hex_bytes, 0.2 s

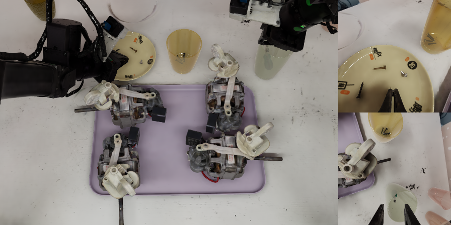R 196 543 443, -26 90 34, 23 -28 93, 26. L -111 696 486, 62 58 54, 68 -4 -73, 2. Camera 728, 0 90 44, 100 0 0

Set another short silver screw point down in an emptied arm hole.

800800800800800800B6A80E8037F9800800800FFF
